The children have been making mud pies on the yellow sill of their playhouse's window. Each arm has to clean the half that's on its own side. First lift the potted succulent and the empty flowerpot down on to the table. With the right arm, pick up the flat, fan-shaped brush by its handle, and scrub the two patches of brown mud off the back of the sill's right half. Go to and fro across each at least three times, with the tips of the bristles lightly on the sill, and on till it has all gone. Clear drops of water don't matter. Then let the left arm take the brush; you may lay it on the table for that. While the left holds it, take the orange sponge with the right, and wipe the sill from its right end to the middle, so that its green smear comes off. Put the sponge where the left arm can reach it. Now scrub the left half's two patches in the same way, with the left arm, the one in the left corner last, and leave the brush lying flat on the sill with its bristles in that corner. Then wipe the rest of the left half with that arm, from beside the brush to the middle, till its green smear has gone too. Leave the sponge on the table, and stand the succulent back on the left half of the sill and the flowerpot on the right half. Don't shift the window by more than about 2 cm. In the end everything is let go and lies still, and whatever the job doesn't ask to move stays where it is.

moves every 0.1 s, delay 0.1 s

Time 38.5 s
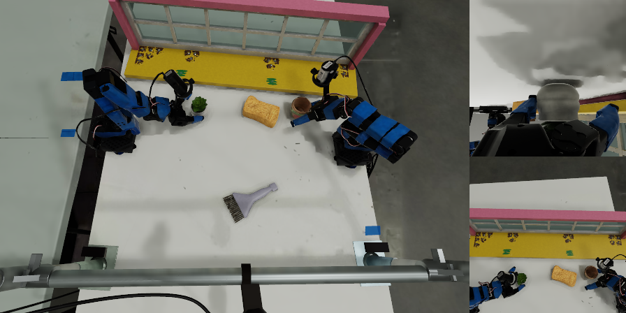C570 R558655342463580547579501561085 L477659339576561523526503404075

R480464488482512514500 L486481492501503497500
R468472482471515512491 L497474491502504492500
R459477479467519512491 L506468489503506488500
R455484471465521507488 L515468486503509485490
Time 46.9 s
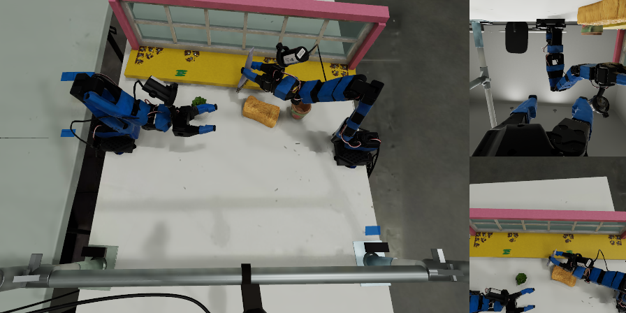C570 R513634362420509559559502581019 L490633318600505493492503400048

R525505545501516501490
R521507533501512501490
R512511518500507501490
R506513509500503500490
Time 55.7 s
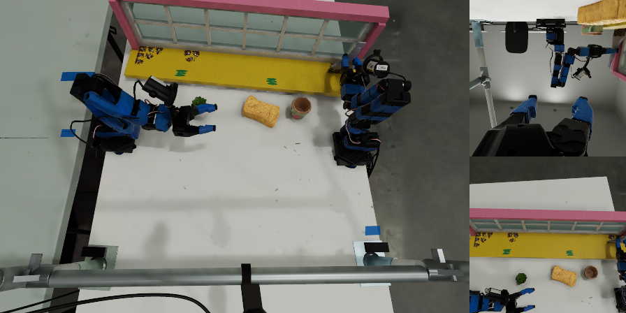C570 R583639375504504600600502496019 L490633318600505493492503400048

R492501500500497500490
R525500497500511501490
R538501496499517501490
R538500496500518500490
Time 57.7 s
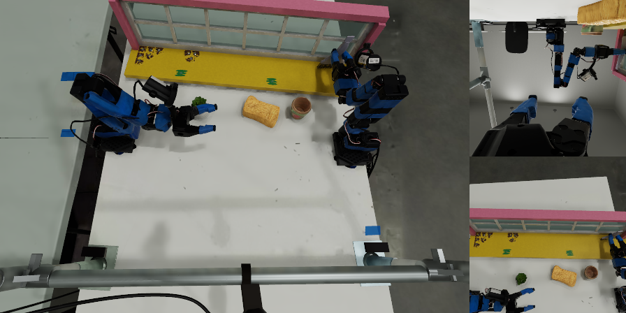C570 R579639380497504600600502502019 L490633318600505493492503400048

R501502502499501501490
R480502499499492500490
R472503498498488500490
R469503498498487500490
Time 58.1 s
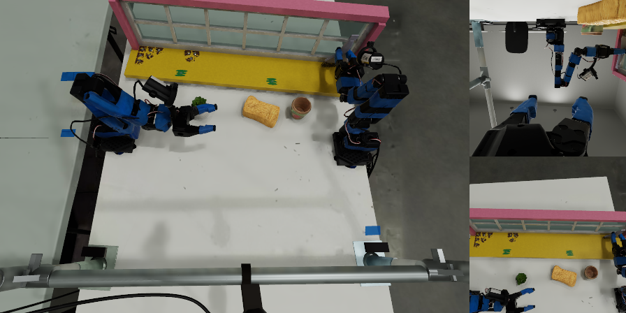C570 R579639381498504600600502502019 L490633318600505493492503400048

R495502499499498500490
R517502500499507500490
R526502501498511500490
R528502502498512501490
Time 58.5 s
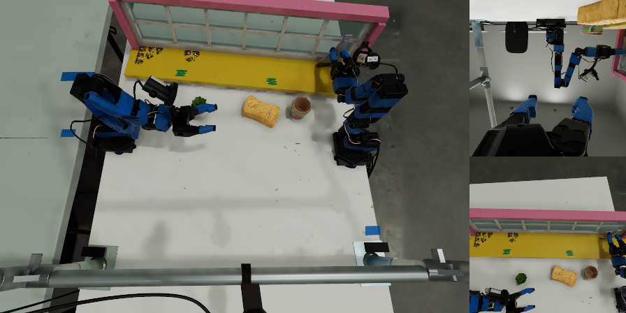C570 R578639381496504600600502504019 L490633318600505493492503400048

R516502501499507501490
R506503499
R501502500
R501503500
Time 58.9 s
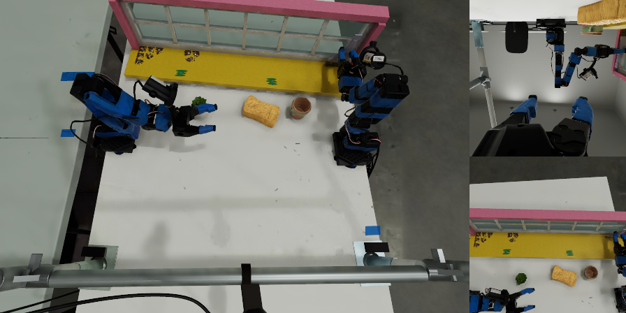C570 R583639381504504600600502496019 L490633318600505493492503400048

R501502499
R501502499
R501502500
hold
R495495495499498500490
R490488490500496500490
R473481490501489500490
R459478494502482500490
R443480495503475500490
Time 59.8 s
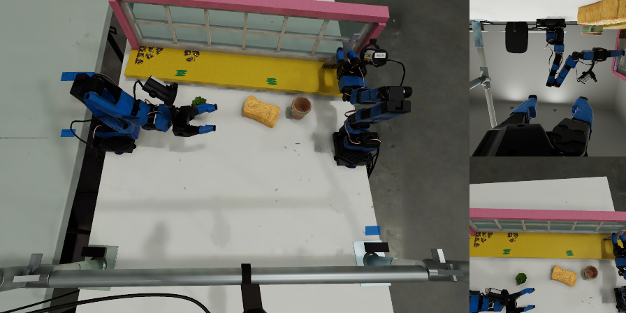C570 R576635378493509599600502507019 L490633318600505493492503400048

R434483494502472500490
R430487488501470500490
R432490483501471501490
R436493476500472500490
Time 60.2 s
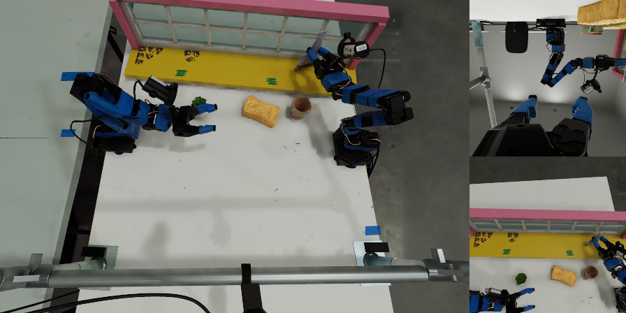C570 R555633374461511591592502539019 L490633318600505493492503400048

R437496470499472499490
R440497463499472500490
R443498457499472500490
R448500452500473499490
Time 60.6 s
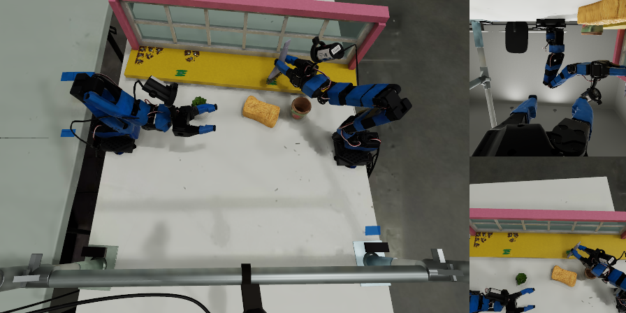C570 R532632362430515570571502570019 L490633318600505493492503400048

R453500450500474500490
R458501445500474500490
R462502442500475500490
R468503438500475500490
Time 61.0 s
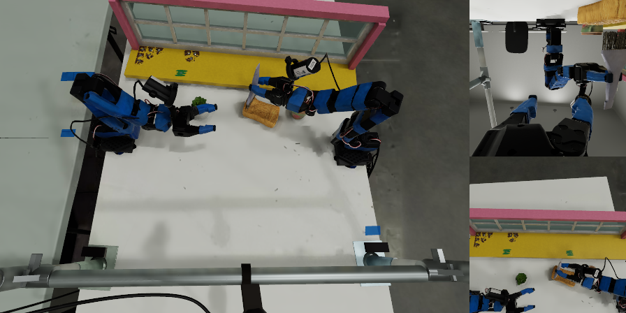C570 R516634343411518542543502590019 L490633318600505493492503400048

R473504436500475500490
R480504444500479500490
R485502452500482501490
R492498473500490502490
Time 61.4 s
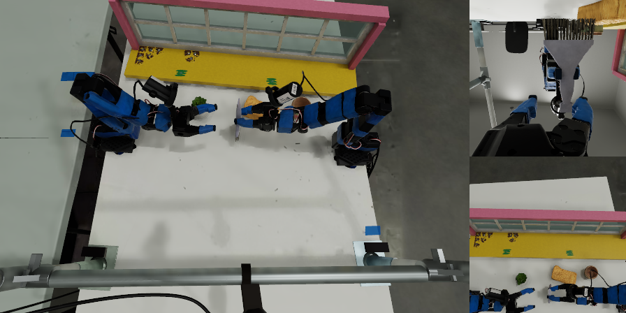C570 R507638321403522514515502599019 L490633318600505493492503400048

R496495489500496503490
R498493496500499503490
R498494496500499503490
R498494496500499503490
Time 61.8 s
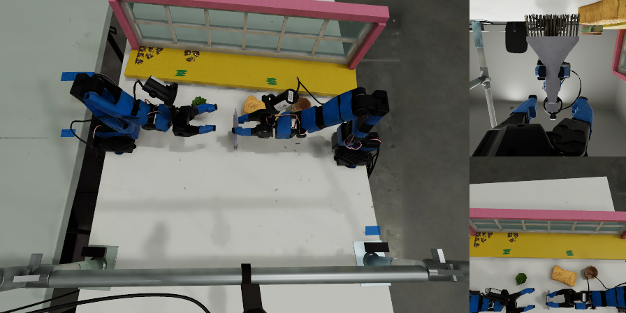C570 R506639317403523509509502600019 L490633318600505493492503400048

R498493496500499503490
R499495497
R499497498
R500497499
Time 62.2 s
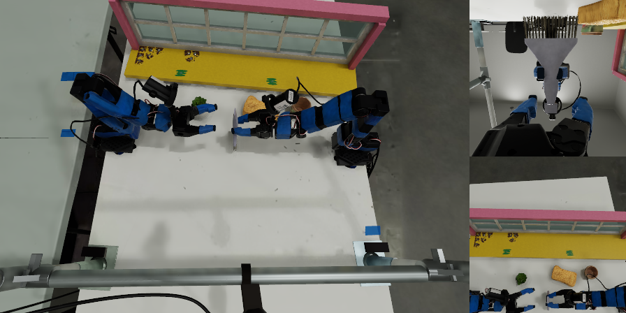C570 R506638317403522508509503600019 L490633318600505493492503400048

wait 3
L507499499
L515497498501500499500
L521497497
L523499497501500499500
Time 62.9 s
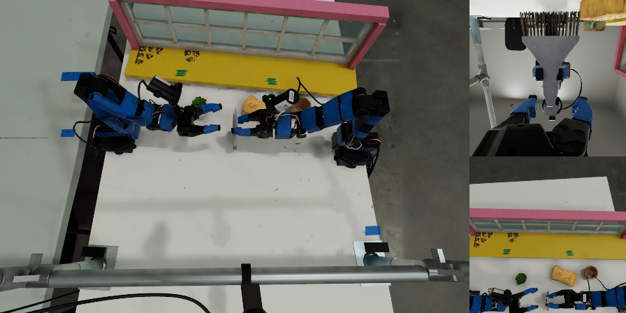C570 R506638317403521508509503600019 L495632318600503493492503400048

L521499498
L519500498
L514500503500498500492
L511500506500498500492
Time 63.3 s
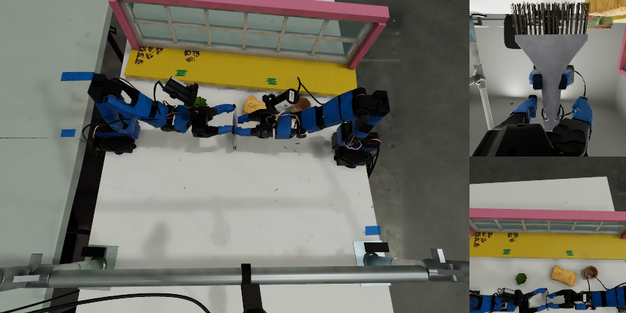C570 R506637317402521508509503600019 L503631317600501493493503400047

L506501507500497501488
L503501506500498501492
L502501506500498501461
L501500505500498500464
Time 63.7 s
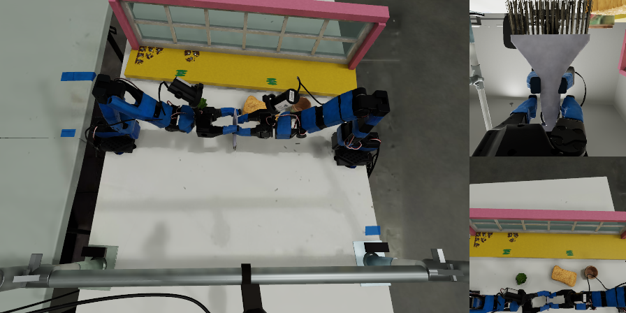C570 R506637316402521508508503600019 L505631318600501493493503400029

L500501503501499500477
L500501502501499500482
L500501501500500501482
L500501501500500501482
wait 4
R500500500500500500524
R500500500500500500524
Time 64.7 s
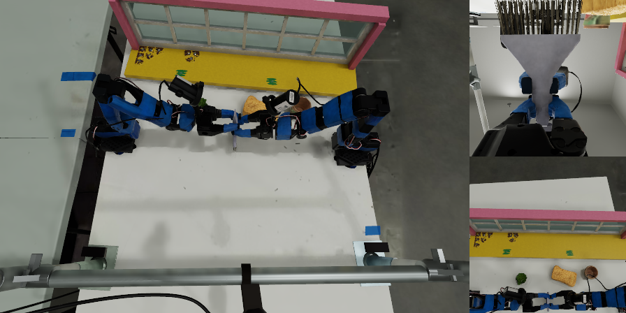C570 R506637316402521507507503600020 L505631319600502495495503400019

R500501500500500500520
R500501500500500500506
hold
hold
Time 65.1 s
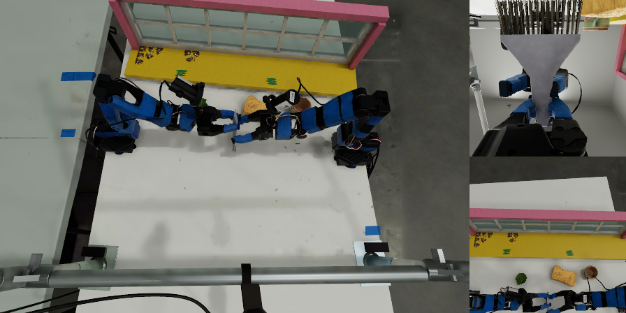C570 R506637316402520507507503600042 L505632319600503495495503400019

hold
R509499502500501500500 L496498501
R518497504500502500500 L493497501500500499490
R529495506500503499507 L490496511500496498490
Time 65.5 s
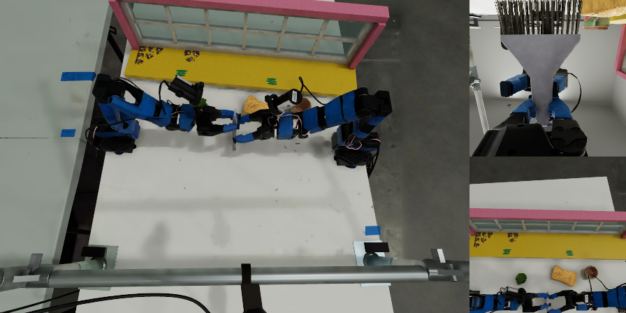C570 R508636316402519507508503600042 L505632319600503495495503400019

R536497509500505497507 L489495521500492498490
R536508522499511488518 L489492541500485498490
R534517535498517480515 L488491553501480498490
R533525546495522474528 L483492561501477497490
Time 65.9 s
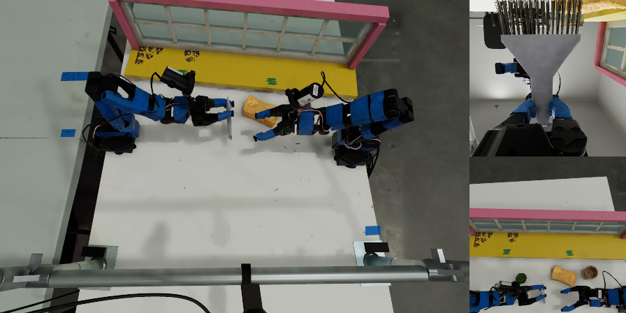C570 R521637322406531517518503598056 L501629330600501509509503400019

R532531550491525470521 L479494560501476498490
R529528542490522474525 L473494559501476498490
R525522533491518480516 L470493556502476497490
R515514517495510488509 L465495552502476498490
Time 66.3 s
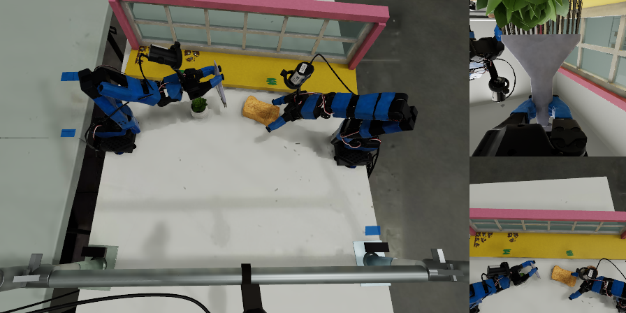C570 R532648339433565536549501587086 L493627354591498541541503409019

R505505506498503495500 L460496550502476498490
R501501501 L456497546502476497490
R502502500 L453498542503476498490
R502502500 L451501536502476499490
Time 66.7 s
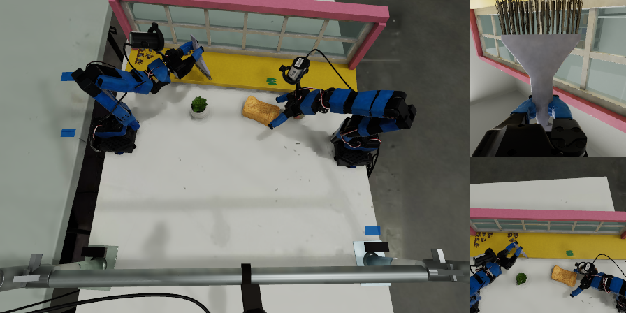C570 R534650342440570538554501584092 L477626373572495569569503428019

R502502500 L449503532502476499490
L456503524501480499490
L463502518501484499490
L480502509500491500490
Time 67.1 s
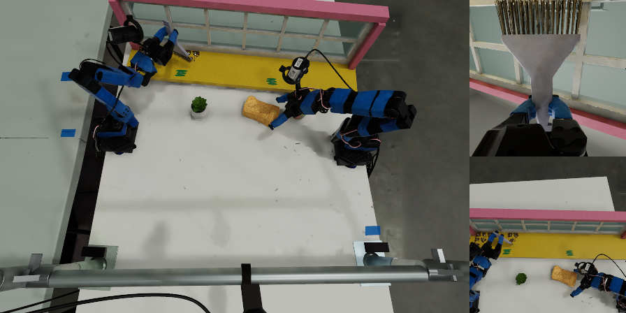C570 R535650342440571538553500585092 L460626385548491587588503452019

L492501502500497500490
L498501500
L499502500
hold
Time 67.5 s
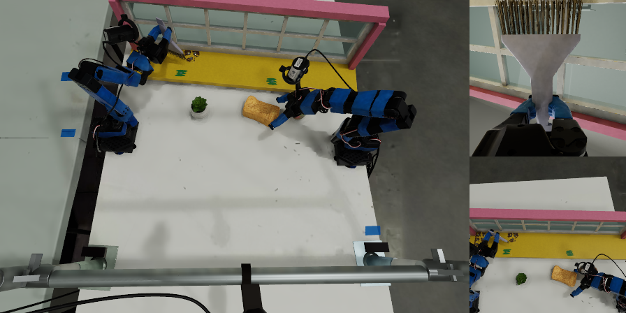C570 R535650342441571538554500584092 L457627387544491589590503456019

hold
hold
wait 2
R495506504
R489511507501500501500
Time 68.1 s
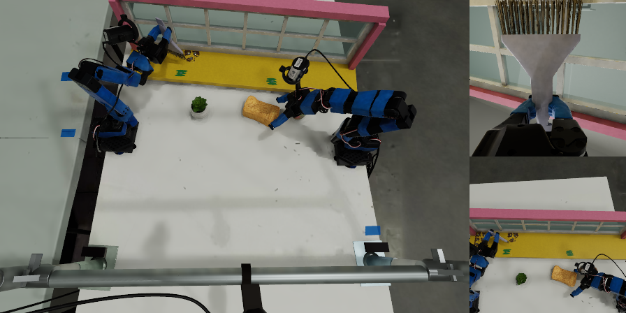C570 R535651342441572537554500584092 L457627387544491589590503456019

R486516509
R485518510
R485517506500499500495
R486514503500498500495
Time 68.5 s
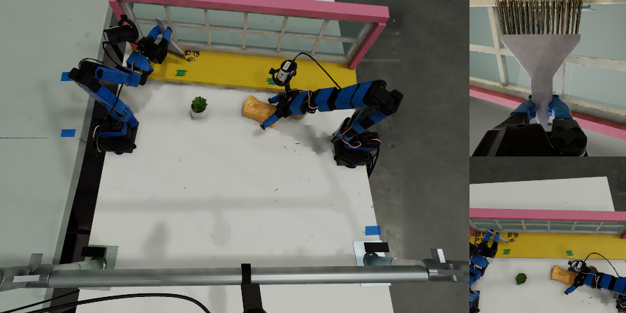C570 R529657345441572538553500585091 L456627387544491589590503456019

R489508498500497500486
R492504496500497501489
R495500497501498501460
R496499498501499501460
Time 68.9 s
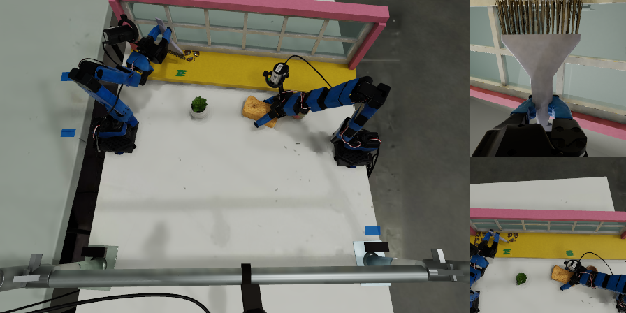C570 R527661346441572537553500585074 L456627387544491589590503456019

R497499499501499501469
R498499498500499501487
R498500498500499501492
R498500498500499501492
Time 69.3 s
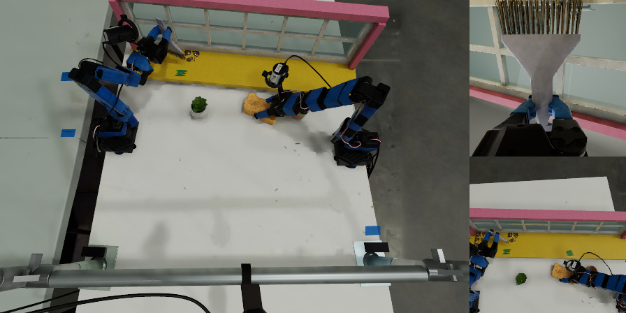C570 R526660346441572537552500585045 L456627387544491589590503456019

R499499498500499501492
hold
hold
hold
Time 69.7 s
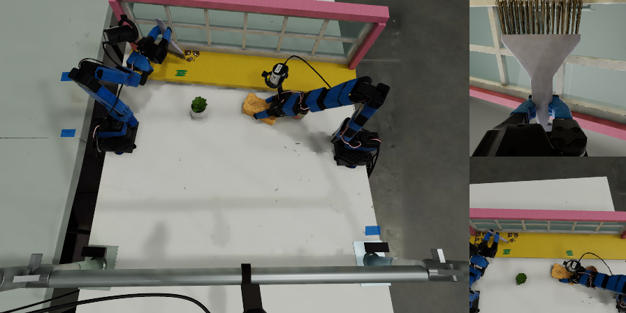C570 R526660346440571537552500586045 L456627387544491589590503456019

hold
R500489500
R499477501
R504467507501503502490
R509462513501507503490
R522465524501514502490
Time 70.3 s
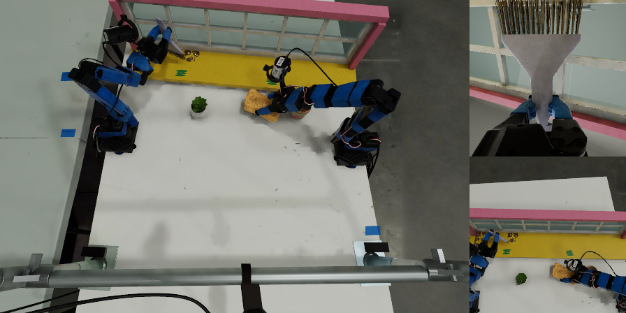C570 R527652346441572536552500585045 L456627387544491589590503456019

R533469534502520502490
R546477537501525501490
R553483535501528501490
R561490530500530501490
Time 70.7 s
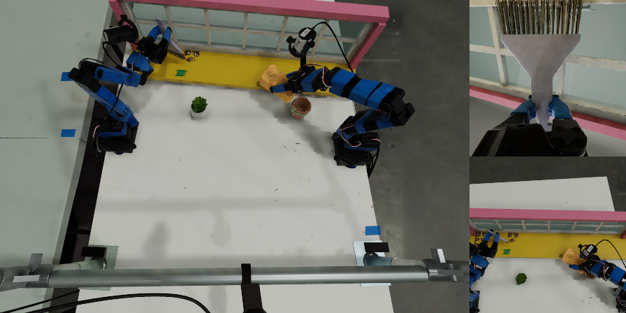C570 R540642358452571552574500568045 L456627387544491589590503456019

R563494524500531500490
R566501516499532500490
R566504510499532500490
R564511502499531500490
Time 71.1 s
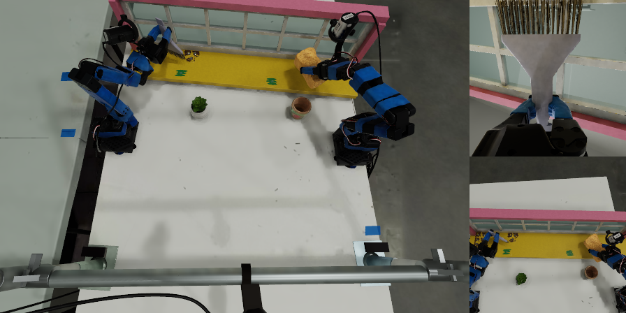C570 R566640368482570569597500526045 L456627387544491589590503456019

R563515496501532500490
R555520491500529500490
R547522489500526500490
R531523490499517500490
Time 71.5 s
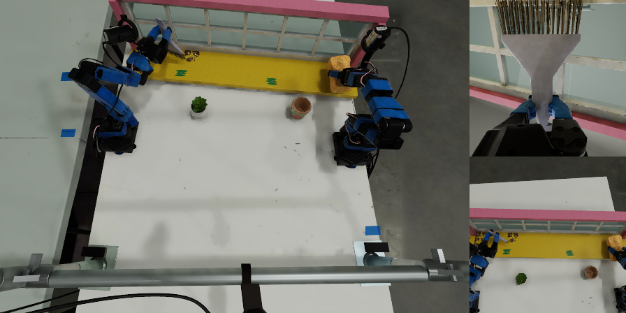C570 R585647367506571570600500491045 L456627387544491589590503456019

R518522492498510500490
R508516495498505500490
R503513496498503501490
R501507498
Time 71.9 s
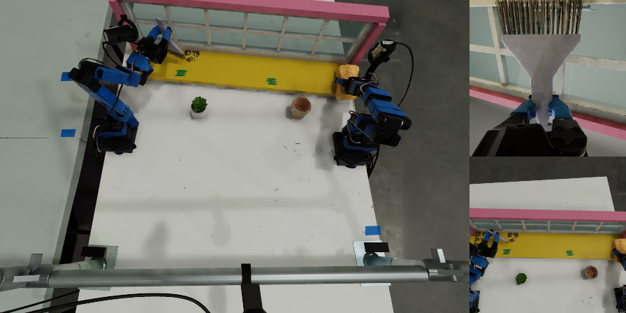C570 R591653366515570570598500479045 L456627387544491589590503456019

R501505497
R501504496497501500490
R502504496
R501504497
R501503497
R501503497
R501502498
R501502498
R500502499
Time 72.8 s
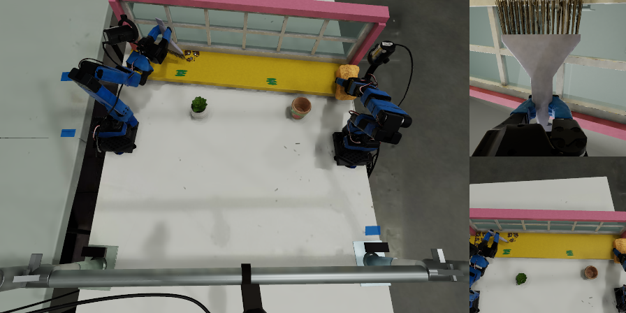C570 R592654366516569570598500478045 L456627387544491589590503456019

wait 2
R491500504500495500490
R483499508501490500490
R475498511501486500490
R467499512500482500490
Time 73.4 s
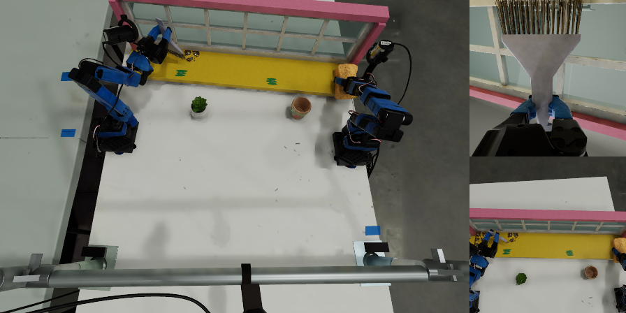C570 R590653367512569571599500483045 L456627387544491589590503456019

R463501510500481500490
R462502508499481500490
R461501505499481500490
R461501504499481500490
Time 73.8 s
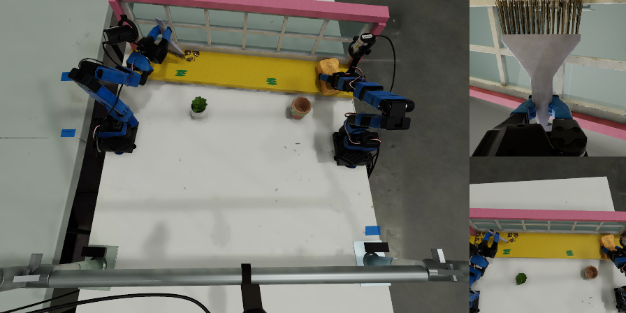C570 R577653371496568573600500506045 L456627387544491589590503456019

R462502503499482500490
R461502503500482500490
R461502502500483500490
R461502501499484500490
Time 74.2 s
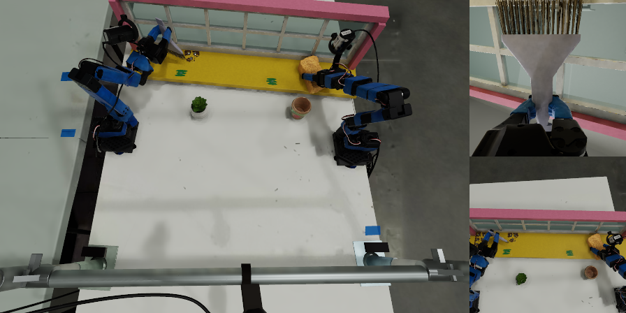C570 R564653372480568570596500527045 L456627387544491589590503456019

R461502501499484499490
R461502501498485499490
R462502501499486499490
R462502500499487500490
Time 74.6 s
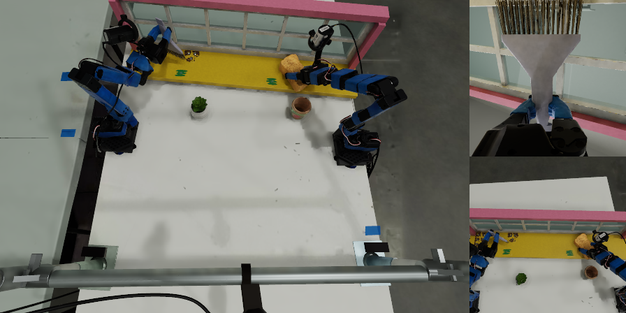C570 R551653374468569565590500544045 L456627387544491589590503456019

R462502500499488500490
R462502500499488499490
R462503500499488499490
R462502500500489500490
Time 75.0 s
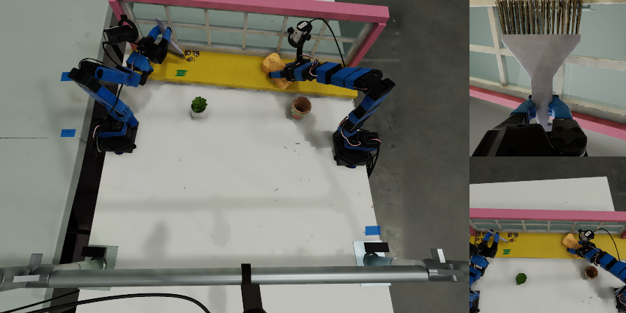C570 R536653376458569559581500558045 L456627387544491589590503456019

R462502499500490500490
R462502499500490500490
R463502499500490500490
R463503498499491499490
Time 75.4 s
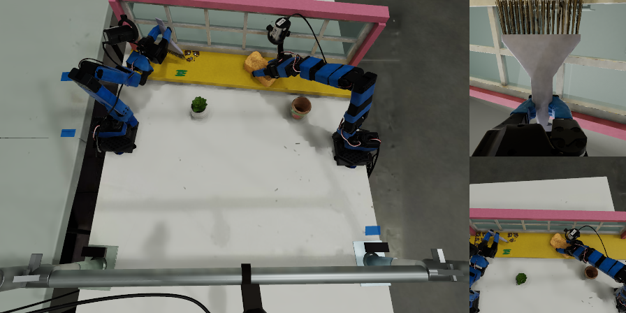C570 R525653377452569555575500566045 L456627387544491589590503456019

R468503498499493500490
R473503497500493500490
R483502496500495500490
R491502495
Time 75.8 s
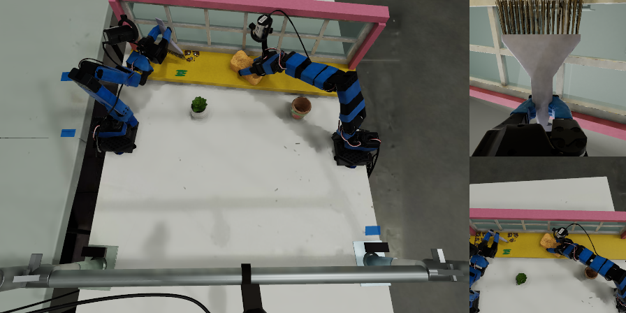C570 R515653378449569551571500571045 L456627387544491589590503456019

R495501495
R495500495
R495501495
R496501496
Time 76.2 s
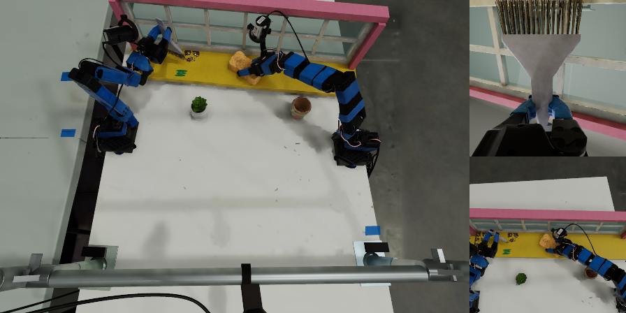C570 R514653378448569551570500571045 L456627387544491589590503456019

R497500498
R498501498
hold
hold
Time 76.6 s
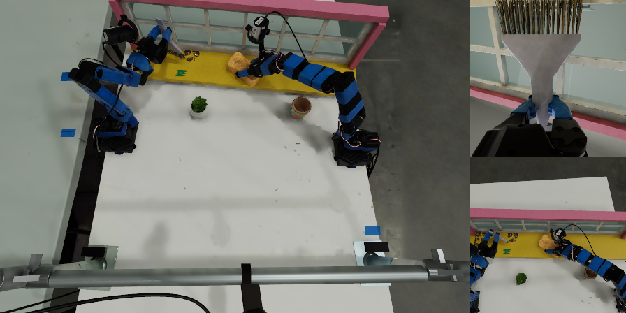C570 R513653377448569550569500572045 L456627387544491589590503456019

hold
R501493495
R500485490500498500490
R494483474501493501490
R487480463502489502490
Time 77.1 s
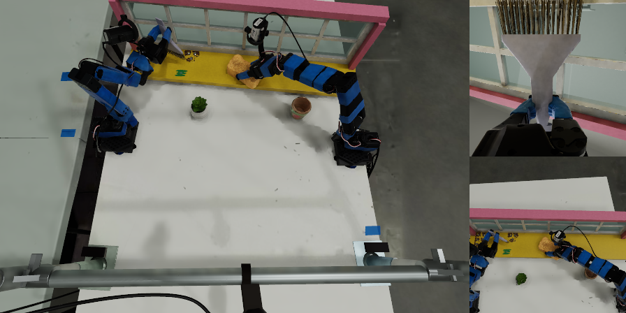C570 R513652373448572547566500575045 L456627387544491589590503456019

R482484451502484502490
R480486445502482504490
R482492442502481505490
R486496442502481505490
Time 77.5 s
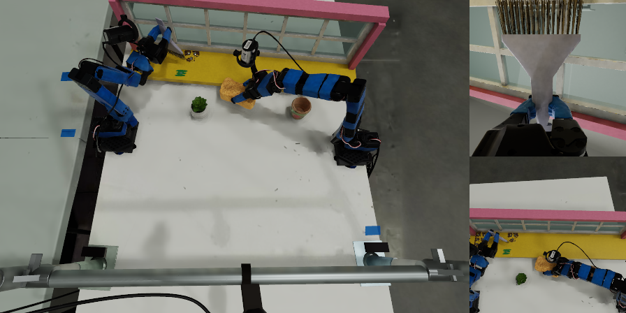C570 R507652347439573530543500590045 L456627387544491589590503456019

R492503444502481504490
R495507446501482504490
R498512459501486503490
R499514471501490503490
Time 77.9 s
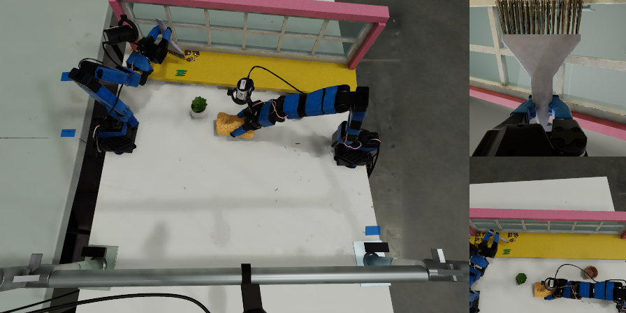C570 R506657327433573515521499598045 L456627387544491589590503456019

R499509488500496503490
R499506496
R499500502
R499498502
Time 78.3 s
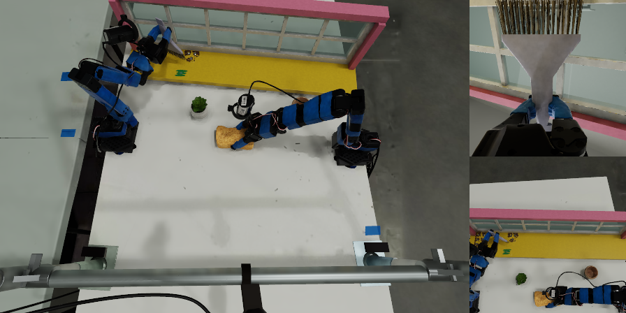C570 R506660322431571510514499599045 L456627387544491589590503456019

R499498502
R499497502
R499497502
R499498502
R499498502
R499498502
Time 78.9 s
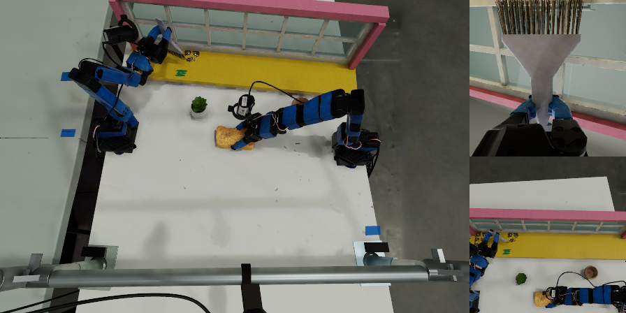C570 R506661322430571510514500599045 L456627387544491589590503456019

R499498501
R499498501
R499499501
hold
R500499501500500500533
R500499500500500500533
R499499500500500500525
